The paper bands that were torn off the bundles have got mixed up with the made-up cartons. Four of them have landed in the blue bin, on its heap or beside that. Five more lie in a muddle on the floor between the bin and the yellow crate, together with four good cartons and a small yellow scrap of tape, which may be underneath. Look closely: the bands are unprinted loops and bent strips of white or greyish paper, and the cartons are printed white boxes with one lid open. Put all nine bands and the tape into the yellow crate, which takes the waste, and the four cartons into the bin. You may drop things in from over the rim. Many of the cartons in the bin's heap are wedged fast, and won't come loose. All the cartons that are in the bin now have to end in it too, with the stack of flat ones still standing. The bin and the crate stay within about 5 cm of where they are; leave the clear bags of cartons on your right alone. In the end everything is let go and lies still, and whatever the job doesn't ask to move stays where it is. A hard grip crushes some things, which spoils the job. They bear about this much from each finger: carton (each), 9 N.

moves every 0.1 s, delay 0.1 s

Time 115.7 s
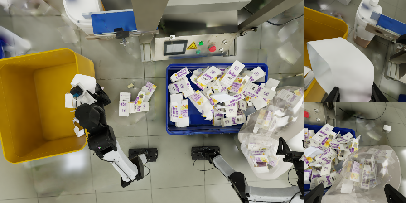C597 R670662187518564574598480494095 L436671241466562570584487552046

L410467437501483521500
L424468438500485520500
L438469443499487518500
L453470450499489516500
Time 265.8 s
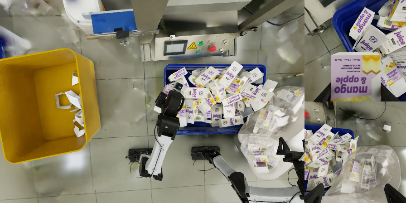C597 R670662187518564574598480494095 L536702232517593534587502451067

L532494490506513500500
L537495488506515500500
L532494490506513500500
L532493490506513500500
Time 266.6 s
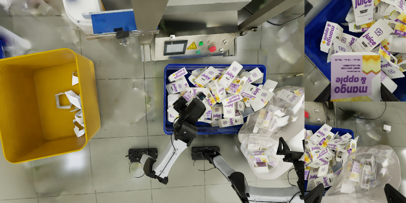C597 R670662187518564574598480494095 L559702224525591533571505430067

L535501495504513500500
L541503495504515500500
L535502496504513500500
L535501496504513500500
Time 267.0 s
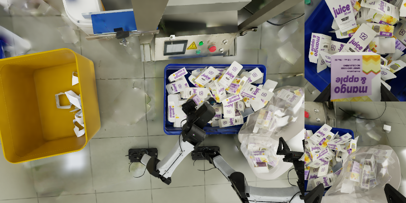C597 R670662187518564574598480494095 L570704221529591531562507422067

L536500496505514499500
L542500495505515499500
L535502495504513500500
L537503494503514500500
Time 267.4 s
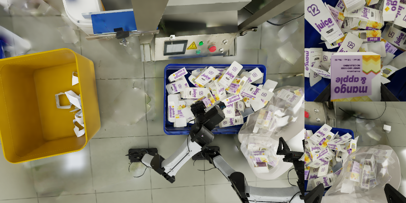C597 R670662187518564574598480494095 L582704218533590529551509414067

L537504494503514500500
L541504492503516500500
L532505491502514500500
L530513490501516502500
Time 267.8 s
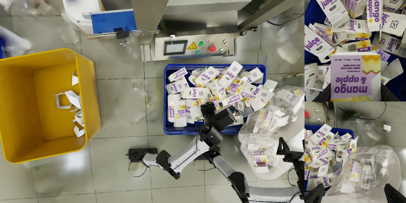C597 R670662187518564574598480494095 L594706216537589528539513409067

L528520490501518502500
L529522492501518502500
L523530493499519503500
L519531495499518503500
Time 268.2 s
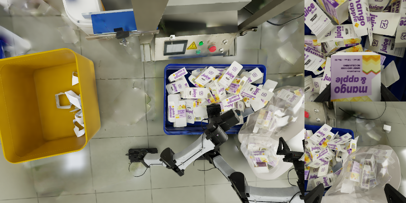C597 R670662187518564574598480494095 L601713212536591522525514404067

L514529498499517503500
L511525498499515502500
L508518498499511501500
L507516498498509501500
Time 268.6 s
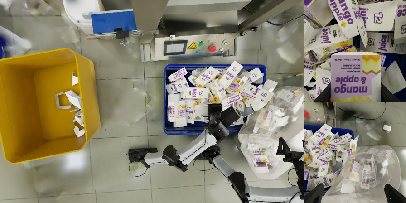C597 R670662187518564574598480494095 L604720212534592517512513402067

L505515498498508500500
L505516498498508501500
L504515497498507500500
L503516498497507501500
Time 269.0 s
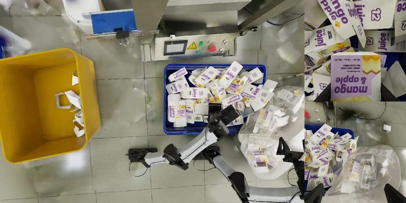C597 R670662187518564574598480494095 L604723212534593515507513401067

L503517497497506501500
L502517498497506501500
L502513498497506500500
L501510498497505500518
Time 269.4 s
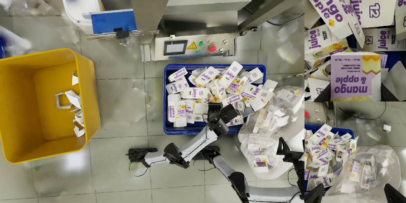C597 R670662187518564574598480494095 L605726212533594513503513401067

L502510497497504500518
L502508497498503500510
L502506497498503499500
L501505498498502499500
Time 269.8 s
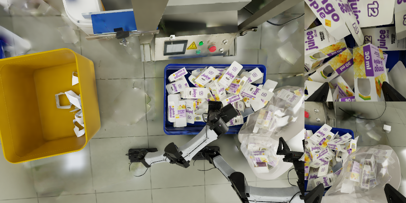C597 R670662187518564574598480494095 L605727212532594512502512401084

L500505498498502499500
L501505498
L501504498
hold
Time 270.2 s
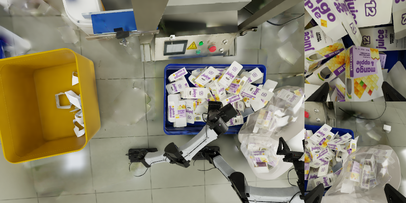C597 R670662187518564574598480494095 L605728211533594510500511401084

hold
hold
hold
hold
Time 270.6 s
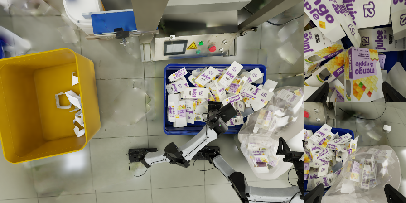C597 R670662187518564574598480494095 L606729211533594510499510401084

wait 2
L499485501502500498500
L499470501504500495500
L495447498507500492500
L490424496510500489500
L490427496510500489500
L479422490509500490500
L468427483506500493500
